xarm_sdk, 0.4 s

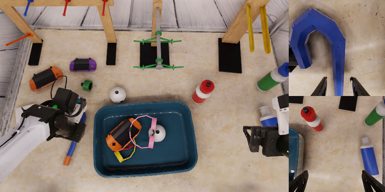R 256 -332 219, 53 6 -85, 7 -100 -2, 93. L 262 253 27, -1 0 -100, -27 -96 0, 44. Camera 154 -4 754, 34 1 -94, 2 -100 0
right.set_servo_cartesian([255.6, -332.3, 219.0, -178.4, -32.1, 3.4])
right.set_gripper_position(850)
left.set_servo_cartesian([262.2, 252.8, 26.6, -179.9, 0.4, -15.4])
left.set_gripper_position(403)

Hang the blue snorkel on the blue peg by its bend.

right.set_servo_cartesian([255.3, -332.3, 218.8, -178.4, -32.0, 3.4])
left.set_servo_cartesian([269.3, 252.9, 18.4, -180.5, -1.3, -14.9])
left.set_gripper_position(400)
